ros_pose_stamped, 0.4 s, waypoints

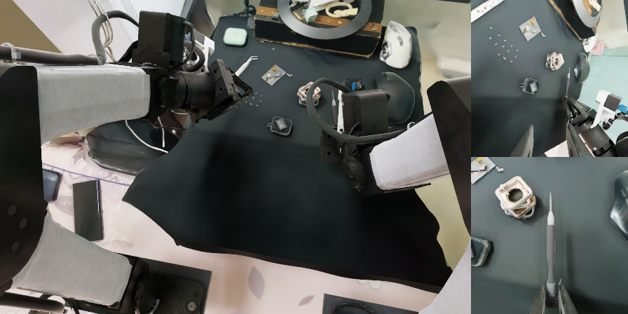R 356 -95 48, 57 11 -82, 18 -98 -1, 12. L 357 99 157, 42 -57 -70, 24 -67 70, 32. Camera 60 6 681, 32 15 -94, 18 -98 -9
right_pose: {position: {x: 0.3560, y: -0.0951, z: 0.0484}, orientation: {x: -0.949, y: -0.085, z: -0.301, w: 0.032}}
right_gripper: {position: 0.0121}
left_pose: {position: {x: 0.3566, y: 0.0989, z: 0.1570}, orientation: {x: 0.901, y: 0.196, z: 0.159, w: 0.352}}
left_gripper: {position: 0.0317}

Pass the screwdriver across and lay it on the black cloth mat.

right_pose: {position: {x: 0.3503, y: -0.0968, z: 0.0436}, orientation: {x: -0.953, y: -0.085, z: -0.291, w: 0.033}}
right_gripper: {position: 0.0066}
left_pose: {position: {x: 0.3568, y: 0.0995, z: 0.1574}, orientation: {x: 0.901, y: 0.198, z: 0.158, w: 0.353}}
left_gripper: {position: 0.0325}
